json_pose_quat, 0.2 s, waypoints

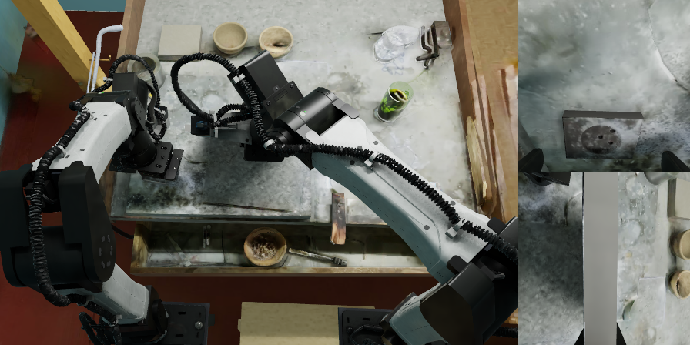R 326 53 198, 39 32 -86, 91 0 41, 13. L 297 258 50, -4 -1 -100, -15 -99 2, 88. Camera 20 26 804, 35 2 -94, 3 -100 0
{"right": {"position": [0.326, 0.053, 0.198], "rotation": [0.034, 0.658, 0.706, 0.261], "gripper": 0.013}, "left": {"position": [0.297, 0.258, 0.050], "rotation": [0.007, 0.997, -0.074, -0.018], "gripper": 0.088}}

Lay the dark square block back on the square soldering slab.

{"right": {"position": [0.301, 0.056, 0.179], "rotation": [0.120, 0.633, 0.689, 0.332], "gripper": 0.000}, "left": {"position": [0.305, 0.258, 0.030], "rotation": [0.007, 0.997, -0.074, -0.003], "gripper": 0.086}}
